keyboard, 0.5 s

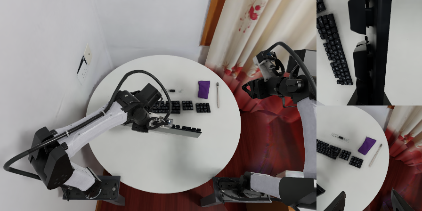R 346 561 425, -24 74 63, 93 -2 37, 61. L -43 719 344, 18 96 20, -19 24 -95, 22. Camera 871, 0 86 51, 100 0 0

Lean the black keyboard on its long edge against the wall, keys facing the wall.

R> d13 r5 i1 e2 L> w1 x22
